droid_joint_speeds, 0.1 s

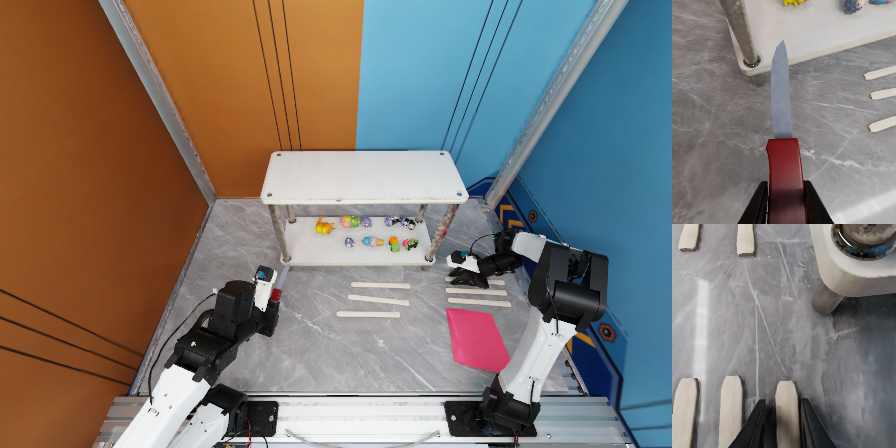R joints -20 124 83 -60 -39 -107, 369 -322 15, 8 64 -77, 99 -11 0, 26. L joints -19 42 34 -38 -1 0, 230 227 141, 67 -22 -71, -32 -95 0, 26. Camera -53 58 797, 64 0 -77, 0 -100 -1

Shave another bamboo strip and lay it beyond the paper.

[0.00, -0.08, 0.08, -0.15, 0.01, 0.00, 0.73, 0.00, 0.00, 0.00, 0.00, 0.00, 0.00, 1.00]
